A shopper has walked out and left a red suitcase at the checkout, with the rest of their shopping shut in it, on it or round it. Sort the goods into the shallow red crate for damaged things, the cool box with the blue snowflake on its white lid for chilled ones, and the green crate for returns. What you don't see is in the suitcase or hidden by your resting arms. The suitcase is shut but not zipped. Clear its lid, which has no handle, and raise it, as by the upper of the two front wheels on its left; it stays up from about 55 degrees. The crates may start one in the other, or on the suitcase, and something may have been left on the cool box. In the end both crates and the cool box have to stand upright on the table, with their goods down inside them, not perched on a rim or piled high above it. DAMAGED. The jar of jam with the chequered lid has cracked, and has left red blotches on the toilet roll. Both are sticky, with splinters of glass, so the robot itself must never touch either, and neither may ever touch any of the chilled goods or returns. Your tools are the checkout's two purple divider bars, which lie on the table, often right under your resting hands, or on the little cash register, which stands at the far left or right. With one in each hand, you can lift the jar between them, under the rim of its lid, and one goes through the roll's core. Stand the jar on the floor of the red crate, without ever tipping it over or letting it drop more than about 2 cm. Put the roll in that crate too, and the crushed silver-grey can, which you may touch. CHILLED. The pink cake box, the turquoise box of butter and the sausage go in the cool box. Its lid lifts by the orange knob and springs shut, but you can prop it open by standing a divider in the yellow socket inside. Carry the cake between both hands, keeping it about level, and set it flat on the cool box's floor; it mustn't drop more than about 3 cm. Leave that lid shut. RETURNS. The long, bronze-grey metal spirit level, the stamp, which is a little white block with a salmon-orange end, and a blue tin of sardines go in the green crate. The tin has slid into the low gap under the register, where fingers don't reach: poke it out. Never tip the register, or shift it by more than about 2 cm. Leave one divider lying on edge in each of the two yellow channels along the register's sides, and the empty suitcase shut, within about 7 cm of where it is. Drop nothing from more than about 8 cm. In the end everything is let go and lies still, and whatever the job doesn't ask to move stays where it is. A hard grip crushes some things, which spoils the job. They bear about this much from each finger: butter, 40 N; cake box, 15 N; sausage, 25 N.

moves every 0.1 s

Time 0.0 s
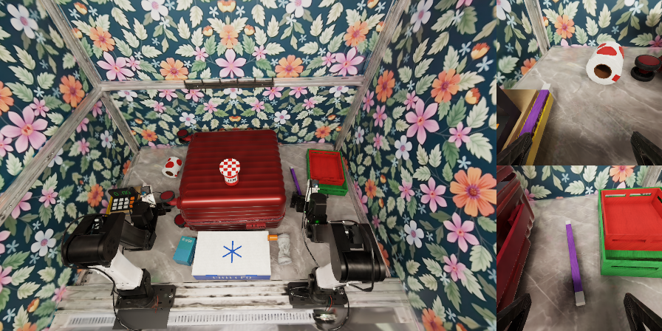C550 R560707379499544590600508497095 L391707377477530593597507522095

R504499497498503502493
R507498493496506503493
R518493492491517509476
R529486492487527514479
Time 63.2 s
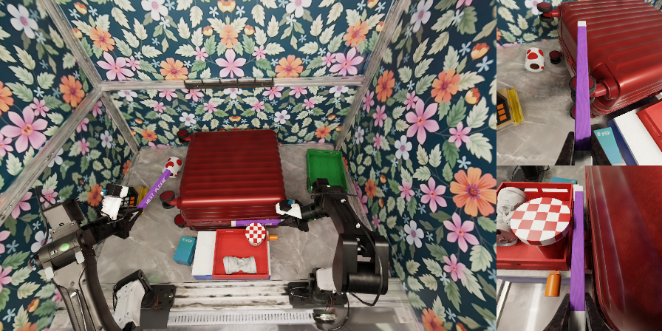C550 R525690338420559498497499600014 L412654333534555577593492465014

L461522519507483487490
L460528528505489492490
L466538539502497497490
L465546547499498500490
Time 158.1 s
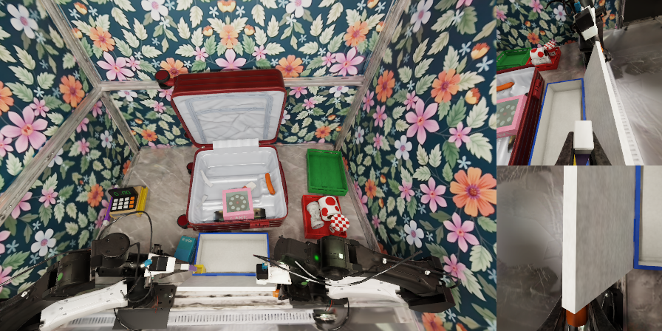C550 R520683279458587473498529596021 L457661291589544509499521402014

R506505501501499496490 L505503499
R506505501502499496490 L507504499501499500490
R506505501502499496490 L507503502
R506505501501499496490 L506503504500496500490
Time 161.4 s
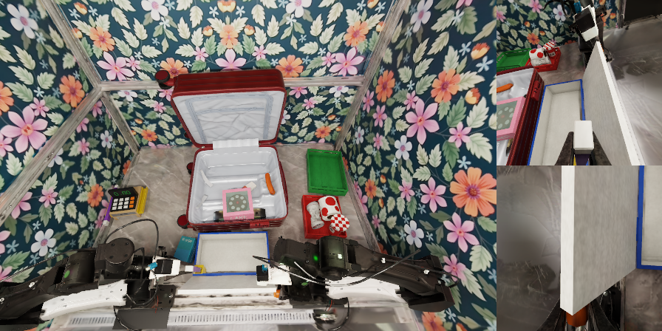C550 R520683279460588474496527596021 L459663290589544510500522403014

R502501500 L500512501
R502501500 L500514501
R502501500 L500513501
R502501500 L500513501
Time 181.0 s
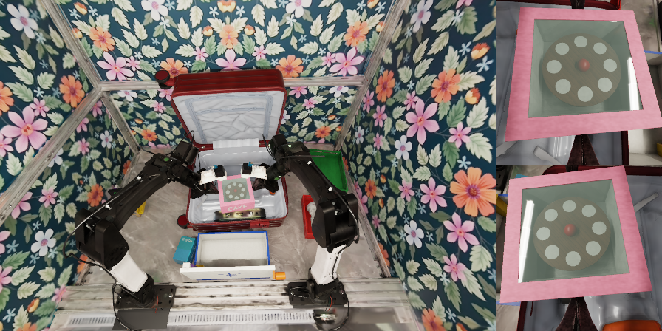C550 R502676364437578494491500600000 L468676359562578506512499401000

R483483452503499509500 L517473468511506490500
R483484456504500509500 L517476470511505490500
R483487458505500509500 L517477472511505490500
R483488460505500509500 L516479473511504490500
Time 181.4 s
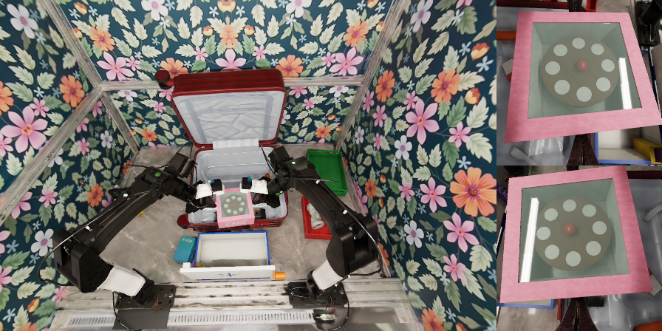C550 R501675348437578495492500600000 L468675344563577503507498400000

R483487462506500509500 L516478475512503490500
R483486464506501510500 L515479477512502490500
R484486465507501510500 L515479478512502490500
R484488469507502510500 L515480481512501490500
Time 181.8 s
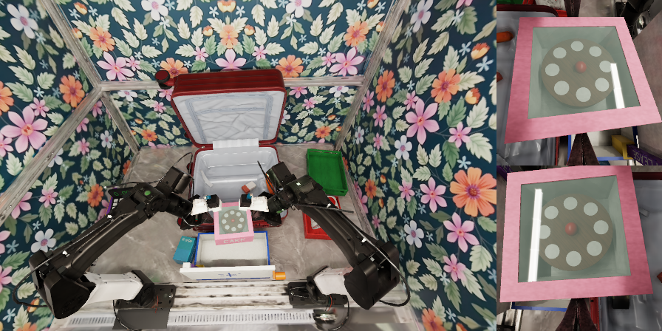C550 R501675332437578495493500600000 L468673328565576501503498400000

R484489472508502510500 L515482484512501490500
R484497482508502511500 L515491492513499491500
R484502492508503511500 L515498500513498491500
R483500505509503511500 L515498511512497492500
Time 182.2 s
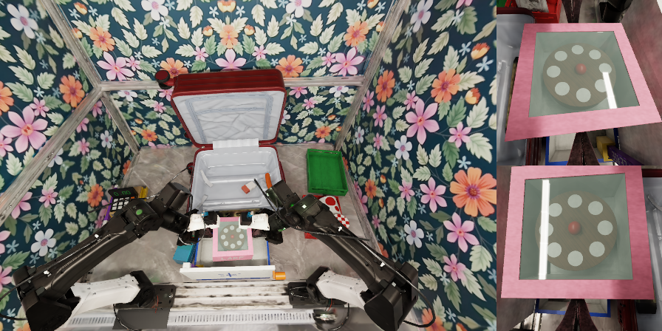C550 R501679319437577494492502600000 L468676317566575498500498400000

R483500514510503510500 L516498519512496492500
R483499518511503511500 L517497523513496492500
R484499518512502511500 L517498523513496492500
R483496518512502512500 L517495523514497491500
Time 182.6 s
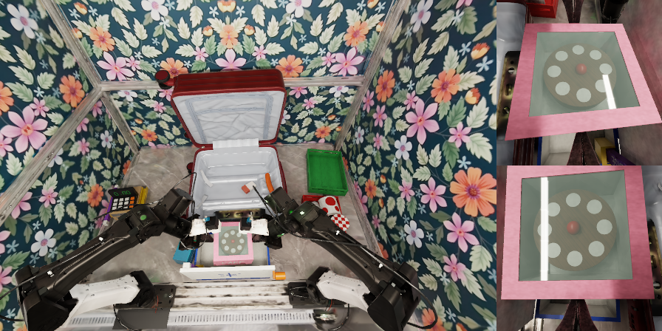C550 R501684318438578494494503600000 L468681316565576498500497400000

R483492519512501512500 L517492523514497491500
R483489519512501512500 L516489523514497491500
R483489519512501512500 L517488523514497491500
R483490518512501512500 L517488523514497491500
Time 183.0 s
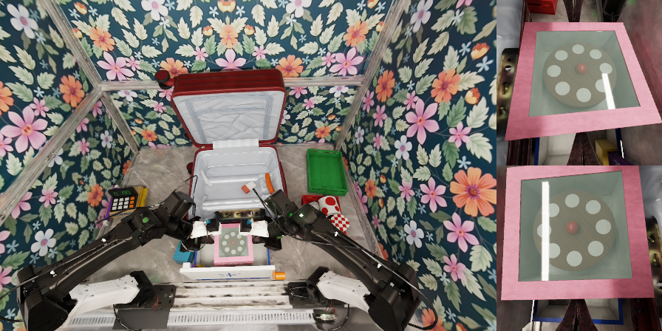C550 R501687318438578494495503600000 L468684316565576498501497400000

R483491518513500512500 L517489523514497490500
R483488518513500512500 L517487523514497490500
R483484518512500512500 L517483524514497491500
R483482519512500512500 L517480524514497491500
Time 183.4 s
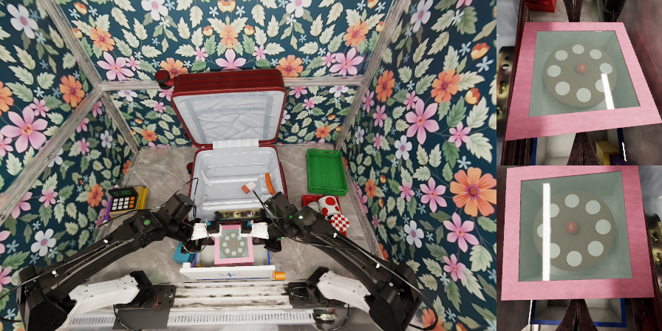C550 R502689318438578495495503600000 L468686316565576499501498400000

R483482519512500512500 L517479524514497491500
R483482519512500512500 L517479524514497491500
R483482519512500512500 L517479524514497491500
R483482518512500512500 L517479524513497490500
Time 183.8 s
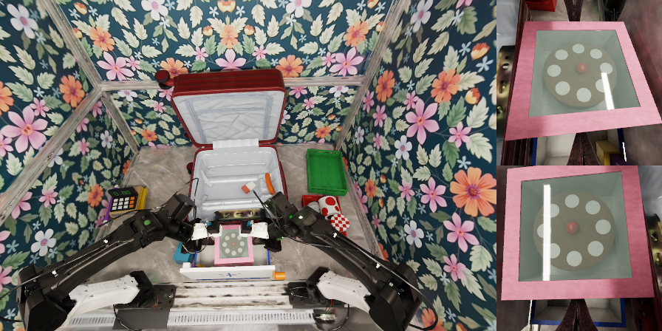C550 R502689318438578495495503600000 L468687316565576499501498400000

R483482518512500512500 L517479524513497490500
R483482518512500512500 L517479524513498490500
R483482518512500512500 L517479524513498490500
R483482518512500512500 L517479524513498490500
R483482518512500512500 L517479524513498490500
R483482518512500512500 L517479524513498490500
R483483518512501512500 L517481524513498491500
R484485518512502511500 L516484524513498491500
R485489518512503510500 L515490525513499492500
R486493518512505509500 L513496525512500494500
R487496518512506509500 L512502526512500495500
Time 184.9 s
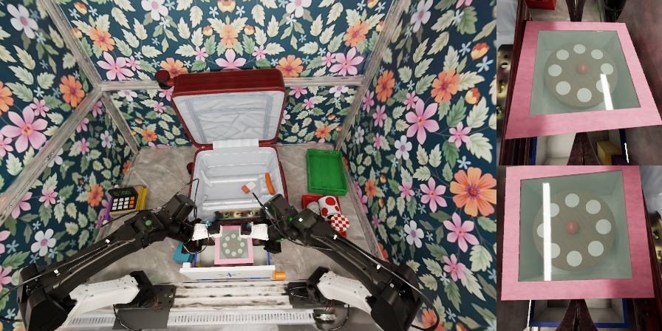C550 R502691317438579496497502600000 L468688316565576499501498400000

R488497519511507508500 L511505526511500496500
R487503521512507508500 L512510524512500495500
R487509523512506508500 L513513524512500495500
R486515523512505508500 L514516524512500495500
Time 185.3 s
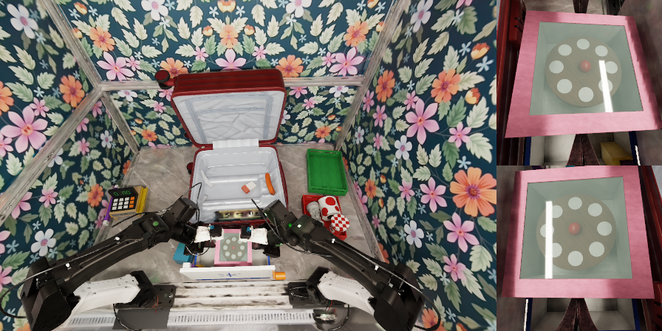C550 R502697316439579498499503600000 L468697317563578497499497400000

R486515525512504507500 L516516525513499494500
R485514526512504507500 L517515526513499494500
R484512526513504508500 L517511526514498493500
R485506526513504508500 L518504527514498493500
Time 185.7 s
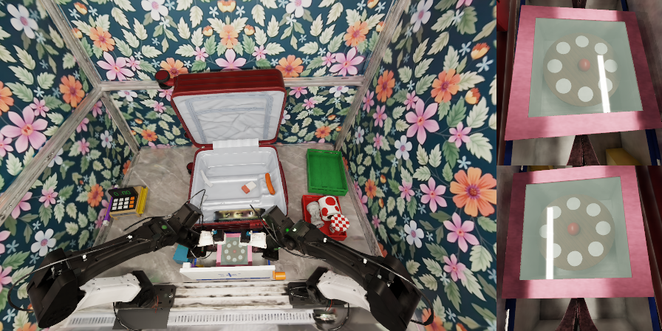C550 R502707317441580498500503600000 L468707317561579496499495400000

R484501525513503509500 L518499527515498493500
R484498526513503509500 L519496527514498493500
R484496525513503510500 L519495526514499492500
R483494525513503510500 L519494525514499492500
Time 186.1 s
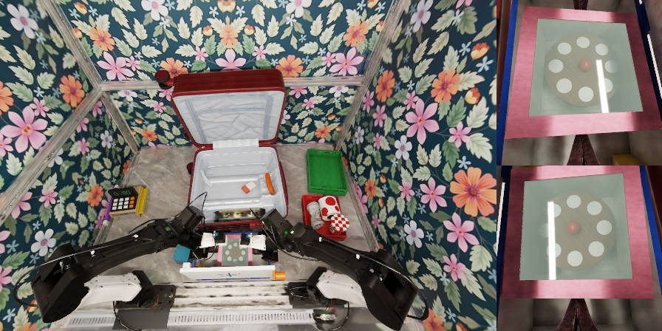C550 R502712317442581498501503600000 L468711317560580496499496400000

R483492525513502511500 L518493525514499492500
R483492525513502511500 L518492525514499492500
R483490524513502511500 L518491525514499492500
R483488524513502511500 L518489525514499491500
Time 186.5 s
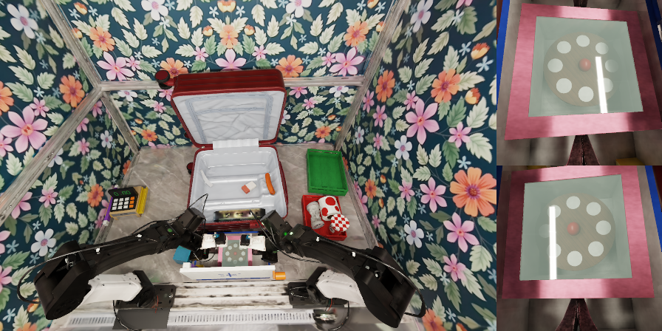C550 R502714317442581499501502600000 L468714317560580497499496400000

R484488524513502510500 L519487524514499491500
R485488523512502510500 L520485525514499490500
R485488522512502510500 L521482525514499490500
R486488521512502510500 L521482525514499490500
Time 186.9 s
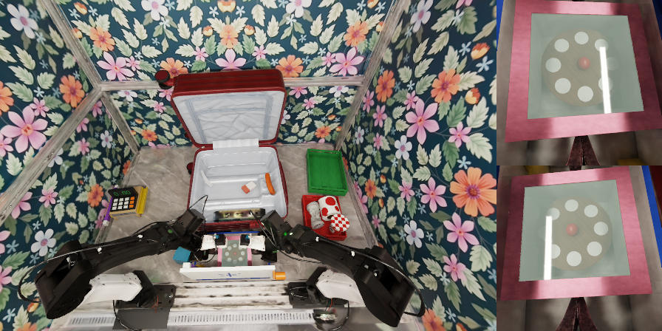C550 R501714318441581499501501600000 L467715317559581497500497400000

R487487521512502509500 L520481525513499490500
R487487521511502509500 L521480525513500490500
R487487520511502509500 L521480525513500490500
R487487520511502509500 L521480525513500490500
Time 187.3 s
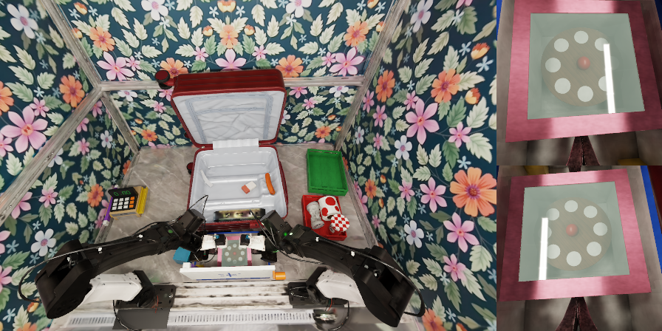C550 R501714318441580500501501600000 L467716317559581497500497400000

R487487520511502509500 L521479525514500490500
R487487520511502509500 L521479525514500489500
R487487520511502509500 L521479525514500490500
R487487520511502509500 L521479525514500490500
R487487520511502509500 L521479525514500489500
R488488520511502508500 L520480525513499490500
R490490519510502508500 L519481524513499491500
R493492518510503506500 L515483523512499493500
R496495517509503504500 L512486523512498494500
R499498515508504502500 L509489522511497496500
R503502514507504500500 L505491521510497498500
R507505513506505498500 L502494520509496501500
R510508511505506496500 L498497519509495503500
R514508509504505496500 L494496517508496502500
R518508507503505495500 L490495516508497502500
R522506505503504497500 L486493514507498501500
